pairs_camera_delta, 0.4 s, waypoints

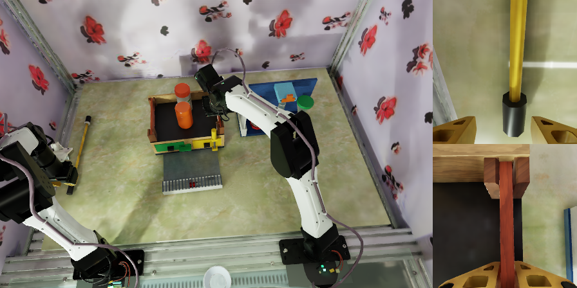R 3 -128 934, -4 2 100, 99 -12 4, 7. L -508 132 874, -1 63 78, 100 -3 4, 37. Camera 841, -2 -52 -85

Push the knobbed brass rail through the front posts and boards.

R: position x=+0 y=-2 z=+1 rotation rx=+0.4 ry=-0.1 rz=+0.1 grip=-7 | L: position x=+8 y=+23 z=+11 rotation rx=-2.6 ry=+2.0 rz=-0.6 grip=+1
